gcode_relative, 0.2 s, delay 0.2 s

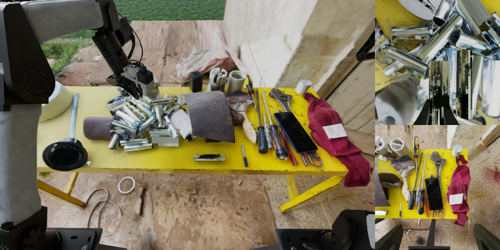R 272 -357 299, 47 0 -88, 1 -100 0, 92. L 407 167 79, -17 -30 -94, -82 57 -3, 16. Camera -15 1 463, 61 1 -79, 0 -100 0

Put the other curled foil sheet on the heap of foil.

T2 G91 G1 X-1.3 Y0.9 Z-0.7 A-0.9 B-0.3 C-0.2 S10.3
